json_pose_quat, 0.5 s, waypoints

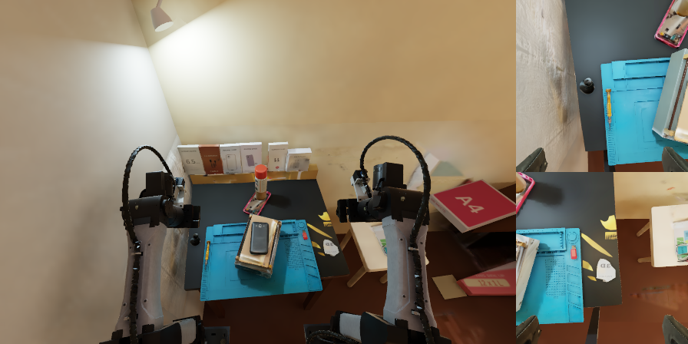R 282 -276 322, 48 1 -88, 1 -100 0, 93. L 291 257 298, 47 -1 -88, -1 -100 1, 87. Camera -83 23 899, 69 -1 -73, -2 -100 -1
{"right": {"position": [0.282, -0.276, 0.322], "rotation": [0.003, -0.968, -0.004, -0.250], "gripper": 0.093}, "left": {"position": [0.291, 0.257, 0.298], "rotation": [0.006, 0.970, -0.005, 0.242], "gripper": 0.087}}

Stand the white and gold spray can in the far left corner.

{"left": {"position": [0.354, 0.202, 0.274], "rotation": [0.020, 0.939, -0.022, 0.343], "gripper": 0.086}}
